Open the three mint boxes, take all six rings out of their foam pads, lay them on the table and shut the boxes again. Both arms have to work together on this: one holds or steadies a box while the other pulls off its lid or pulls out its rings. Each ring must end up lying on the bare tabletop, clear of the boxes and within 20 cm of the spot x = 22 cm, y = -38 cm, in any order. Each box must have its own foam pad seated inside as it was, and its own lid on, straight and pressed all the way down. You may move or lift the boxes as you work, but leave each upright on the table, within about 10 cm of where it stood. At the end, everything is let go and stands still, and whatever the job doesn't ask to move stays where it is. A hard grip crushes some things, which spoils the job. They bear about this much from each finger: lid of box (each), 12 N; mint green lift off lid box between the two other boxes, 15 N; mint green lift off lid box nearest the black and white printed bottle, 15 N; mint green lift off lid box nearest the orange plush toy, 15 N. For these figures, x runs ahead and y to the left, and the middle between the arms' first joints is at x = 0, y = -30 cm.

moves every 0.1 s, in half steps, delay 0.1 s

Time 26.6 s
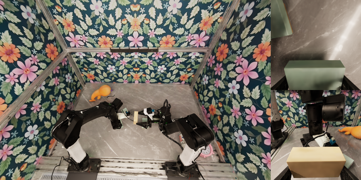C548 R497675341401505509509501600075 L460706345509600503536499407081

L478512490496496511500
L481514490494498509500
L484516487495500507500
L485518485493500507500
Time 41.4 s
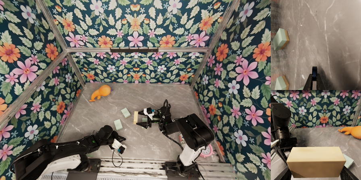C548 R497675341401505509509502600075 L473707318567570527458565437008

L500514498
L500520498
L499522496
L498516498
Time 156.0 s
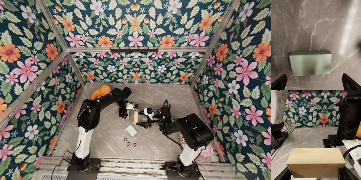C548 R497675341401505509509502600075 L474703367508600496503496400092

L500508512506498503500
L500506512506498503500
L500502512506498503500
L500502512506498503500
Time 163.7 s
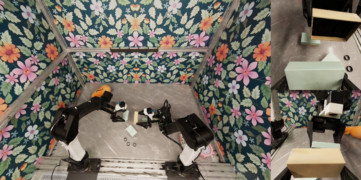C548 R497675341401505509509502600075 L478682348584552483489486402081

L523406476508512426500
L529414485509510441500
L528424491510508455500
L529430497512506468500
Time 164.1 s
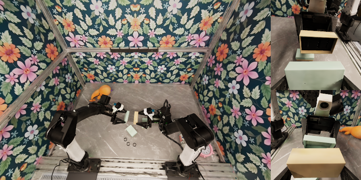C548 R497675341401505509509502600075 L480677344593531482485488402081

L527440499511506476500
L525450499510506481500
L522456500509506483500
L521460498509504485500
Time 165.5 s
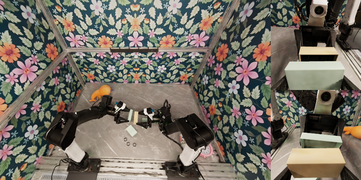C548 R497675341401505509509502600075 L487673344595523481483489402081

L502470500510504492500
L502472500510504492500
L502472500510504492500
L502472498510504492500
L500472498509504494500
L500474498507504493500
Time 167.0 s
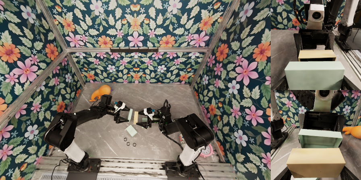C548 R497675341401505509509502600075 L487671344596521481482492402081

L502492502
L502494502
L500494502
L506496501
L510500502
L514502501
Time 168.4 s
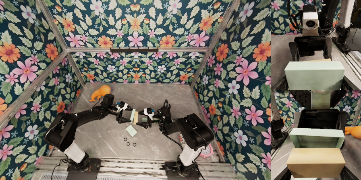C548 R497675341401505509509502600075 L492669342595519478478498403081

L502534502497494506500
L500536500497494506500
L500534500497494506500
L500532498497494506500
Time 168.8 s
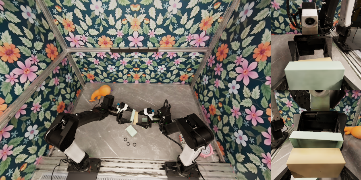C548 R497675341401505509509502600075 L492670341596520478478498402081

L500532498495496507500
L502528498495496505500
L502526498495496505500
L502526500495496505500
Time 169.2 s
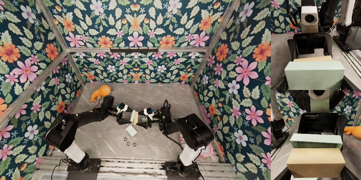C548 R497675340400505508508502600075 L492671341596520479479499402081

L502524500495496507500
L500524500495496507500
L500524500495496507500
L500524500495498507500
L500524500495498507500
L500524500493498507500
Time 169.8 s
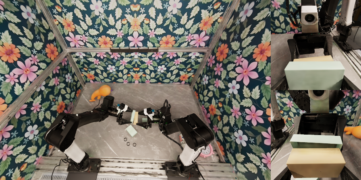C548 R497675340400505508508502600075 L492671341596520479479499402081

L500522498493498505500
L500522498493498505500
L500522500493498505500
L500522500495498505500
L500522498495498505500
L500522498495498505500
L500522498493498505500
L500522500493498505500
L500522500495498505500
L500522498495498505500
L500522498495498505500
L500522498493498505500
L500522500493498505500
L500522500495498505500
L500522500495498505500
L500522498495498505500
L500524498493498505500
L502526498493498505500
L502530498495498505500
L500532498493498505500
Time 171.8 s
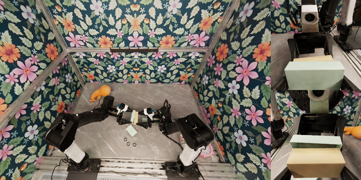C548 R497675341401505509509502600075 L492671341596520480479499402081

L500532498493498505500
L501532496493498507500
L501532496491498506500
L501532496491498506500
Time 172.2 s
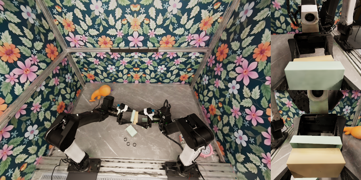C548 R497675341401505509509501600075 L492671341596520480480500402081

L501532496491498506500
L501532496491498506500
L501532496491498506500
L501532496491498506500
L501528496491498506500
L501516496495500505500
L500510498
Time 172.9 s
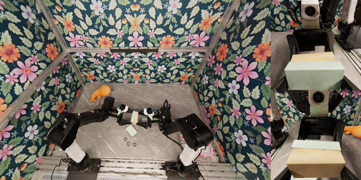C548 R497675341401505509509502600075 L492674341596521480480498402081

L500510498
L500510498
L500510498
L500508498
L500510498
L500508498
L500508498
L500508498
L500508498
L500508498
L500508498
L500506500
L500506500
L500506500
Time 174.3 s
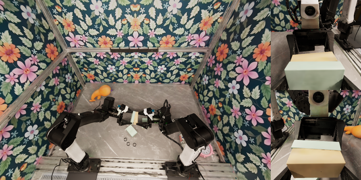C548 R497675341401505509509502600075 L492674341596521480480498402081

L502506498496496497500
L506506499498492491500
L507506497496490487500
L508504500497488483500
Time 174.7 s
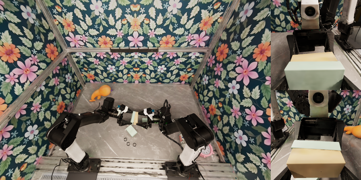C548 R497676340400506508508503600075 L492675340597518481481498402081

R499494504 L510500502497486483500
R499494506 L512498502497486481500
R499494506 L511494504497488485500
R499494506 L509490506496490487500
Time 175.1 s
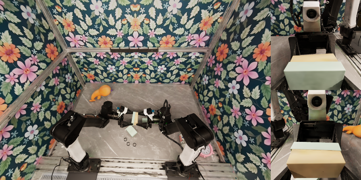C548 R497676340400506508508503600075 L493675340598511486486498401081

R499494504 L509488506498492491500
R499494504 L509486506499496494500
R500494502 L511488504
R500496500 L516490501
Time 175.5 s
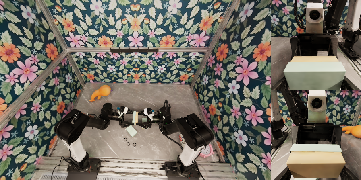C548 R497676341401506509509502600075 L495675341599508488489497401081

R500496500 L520490500
R500496500 L522492500
R498496500 L522490500
R498496500 L525490497
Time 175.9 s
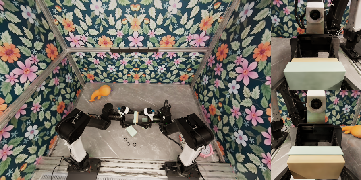C548 R498676341401506510510503599075 L496676341599507490490497401081

R496496497 L521490496
R495494495 L519490495
R493496495 L518490493
R493496495 L518490493
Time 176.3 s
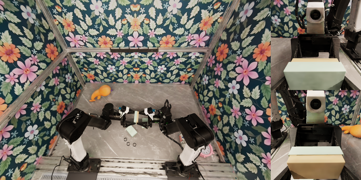C548 R499676342401505510510503599075 L497676342599507490490497400081

R493496495 L518490493
R493496495 L518490493
R491496494 L518490493
R491496494 L518490493
R491494494 L511492496
R491494494 L505496497500502498500
R491496494 L498498498
R491496494 L494500501500500500500
R491494494502496500518 L494500499
R491496494502496500518 L494500499
R493498493500496500511 L494496499
R496504491 L496490501
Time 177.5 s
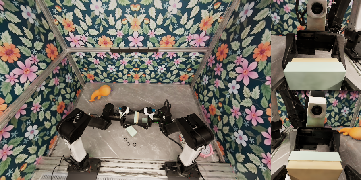C548 R498674342401504511511500599092 L497677341599509490491494401081

R496508491494496497500 L496488501507500495500
R496508491493494497500 L496486501507500495500
R502498490493494497500 L497486504507500495500
R508488489493494497500 L497484504509500496500
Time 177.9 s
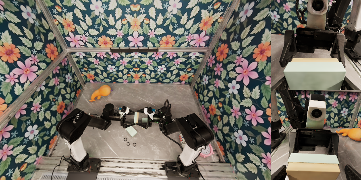C548 R498674342401504511511498599092 L497678341599509490491493401081

R515480486493494497500 L482484507509500496500
R517478487491494496500 L466484510509500494500
R533486488489494496500 L461488515507496505500
R545496486487494495500 L459490523505492517500
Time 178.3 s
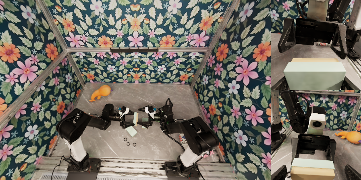C548 R500668342401503512512496599092 L495679341599510490490491401081

R557528490485500495500 L467488526505490527500
R558558493485506495500 L473490534506490534500
R545570488482506497500 L480498533505488529500
R525556484484500497500 L476514532499486536500
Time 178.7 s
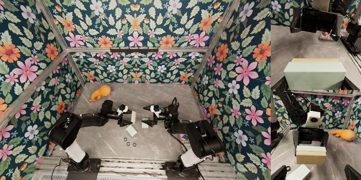C548 R508669344402504518517496598092 L491679344597523492494489401081

R507532483488496498500 L473518534496484542500
R501518484492494499500 L471510545499482547500
R501518484490494498500 L470504549501480547500
R501518484490494498500 L465510544501480551500
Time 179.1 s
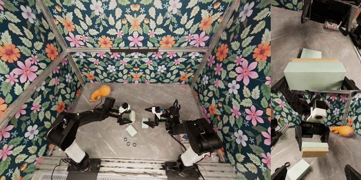C548 R510672344402504519519497598092 L489683348589545496504483401081

R501520484488494498500 L466516542498480553500
R501520484488494498500 L466520542496480552500
R501520484488494500500 L466524542496480554500
R501520484488494500500 L466526540494480554500
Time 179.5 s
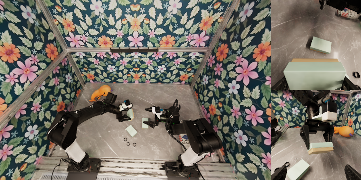C548 R510672344402504519519496598092 L485685353577564501515483403081

R501520484486494499500 L466522542496480554500
R501524482484494497500 L465518544496480552500
R501526482482494497500 L463518544496480552500
R501526482482494497500 L463516544494478552500
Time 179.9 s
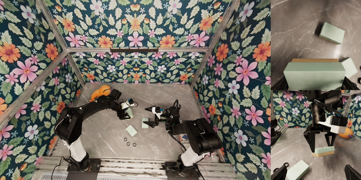C548 R510672344402504519519495598092 L482690358555584502527484405081

R501524482484494499500 L462516542494478554500
R501522482484494499500 L462514542494476554500
R501522482484494499500 L460514539494476554500
R501524482484494499500 L458514539494474554500
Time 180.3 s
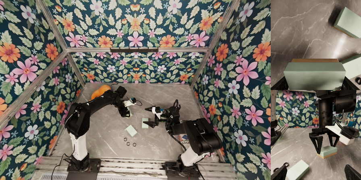C548 R510672344402504519519495598092 L479694363534594501536488408081

R501524482484494497500 L458514537494474554500
R501524482484494497500 L457516533494476552500
R501526482482494497500 L458516527494476552500
R501524482482494499500 L461526521497480538500
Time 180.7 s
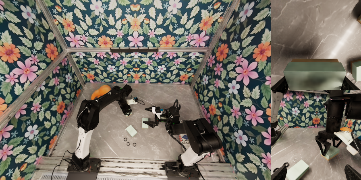C548 R510672344402504519519495598092 L477698369510599499546494411081

R501524482484494499500 L466534516500484524500
R501524482484494499500 L472524511502488513500
R501524482484494499500 L479524514505492507500
R501526482482494497500 L487526516506492503500
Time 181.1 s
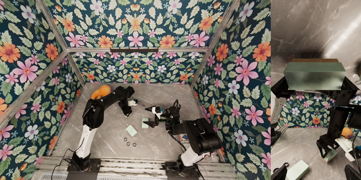C548 R510671344402503520519494598092 L473703368498600495550497413081

R501526482482494497500 L490530519506492501500
R501526482482494497500 L492528521508492501500
R501524482482494499500 L494518523508492500500
R501524482484494499500 L494514523508494500500
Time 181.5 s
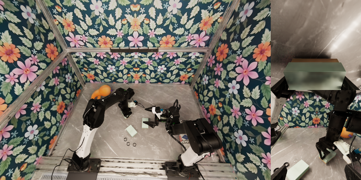C548 R510672344402504519519495598092 L473707368496600494550497413081

R501524482484494499500 L494514523508494500500
R501524482484494499500 L494514519506494499500
R501526482482494499500 L492516519506494501500
R501526482482494497500 L492518519506494501500
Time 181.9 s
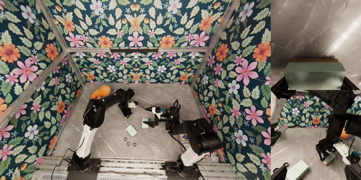C548 R510671344402503520519494598092 L473708368497600495550497413081

R501528482482494497500 L492518519506494499500
R501528482482494497500 L492518519506494499500
R501526482482494499500 L492516519506494501500
R501524482482494499500 L493516517506494501500
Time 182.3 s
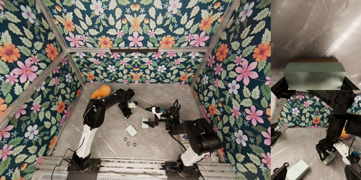C548 R510672344402503519519495598092 L473709368497600495550497413081

R501524482482494499500 L493516517506494501500
R501524482482494499500 L492516519506494501500
R501526482482494497500 L490514519506494501500
R501526482482494497500 L490514519506494501500
R501526482482494497500 L490514519506494501500
R501524482484494499500 L492514519506494501500
R501522482484494499500 L492514519506494501500
R501520484486494499500 L495514515506494501500
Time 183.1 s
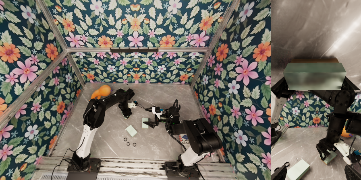C548 R510672344402504519519496598092 L473709368497600495550497413081

R502518488486496499500 L495514515506494501500
R502518488486496497500 L495514515506494501500
R502518488488496498500 L495514515506494501500
R502518488488496500500 L495514515506494501500
R502516488488496500500 L495514515506494501500
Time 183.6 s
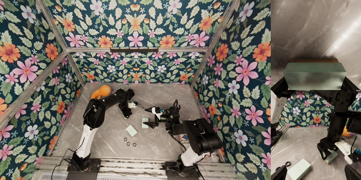C548 R510673343402504518518497598092 L473709368496600495550497413081

R502516488488496500500 L495514515504494499500
R502518488488496500500 L495514515504494499500
R502518488488496500500 L495514515504494499500
R502518488488496498500 L495514515504494499500
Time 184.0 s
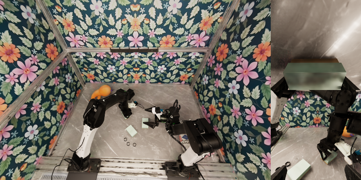C548 R510672343402504518518496598092 L473709368496600495550498413081

R502518488486496497500 L495514515504494499500
R502520488486496497500 L495514515504494499500
R502518490488496500500 L495514515504494499500
R502516490488496500500 L495514515504494499500
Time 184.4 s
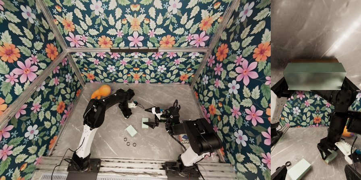C548 R510673343402505518518497598092 L473709368496600495550498413081

R502514488488496500500 L495514515504494501500
R502516490488496500500 L495514515504494501500
R502516490488496500500 L495512515504494499500
R501524492487496483500 L495514515504494499512
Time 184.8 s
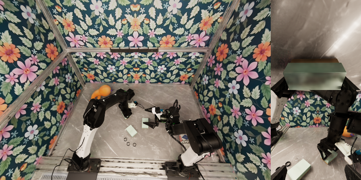C548 R510672343402504518518496598092 L473709368496600495550498413081

R503532493484496468500 L495514515504494499512
R503532494484496456500 L495488515504494501508
R503542493481496450500 L493456515504494499500
R507566485472496444500 L495430515506494499500
